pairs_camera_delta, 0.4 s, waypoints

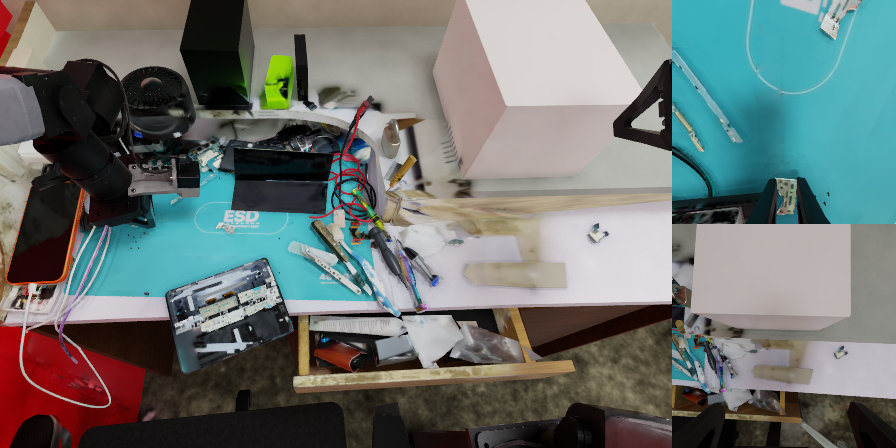R 312 -94 345, -10 -1 100, 99 -6 9, 92. L -295 -10 587, 8 47 88, 25 85 -47, 16. Camera 553, 5 -47 -88

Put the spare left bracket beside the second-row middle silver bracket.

R: position x=+0 y=+0 z=+0 | L: position x=+1 y=-8 z=-14 rotation rx=+1.0 ry=+0.1 rz=+0.0 grip=-2
